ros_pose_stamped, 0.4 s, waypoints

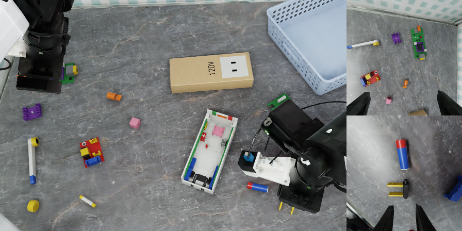R 180 -162 62, 2 0 -100, 95 -32 2, 31. L 355 309 241, 23 43 -87, 97 1 26, 92. Camera -1 5 713, 47 11 -88, 6 -99 -9
right_pose: {position: {x: 0.1796, y: -0.1620, z: 0.0623}, orientation: {x: 0.814, y: 0.581, z: 0.006, w: 0.005}}
right_gripper: {position: 0.0307}
left_pose: {position: {x: 0.3549, y: 0.3089, z: 0.2411}, orientation: {x: -0.659, y: -0.708, z: -0.245, w: 0.066}}
left_gripper: {position: 0.0924}

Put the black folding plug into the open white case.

right_pose: {position: {x: 0.1804, y: -0.1642, z: 0.0514}, orientation: {x: 0.816, y: 0.578, z: 0.012, w: 0.017}}
right_gripper: {position: 0.0302}
left_pose: {position: {x: 0.3541, y: 0.3091, z: 0.2410}, orientation: {x: -0.662, y: -0.706, z: -0.245, w: 0.066}}
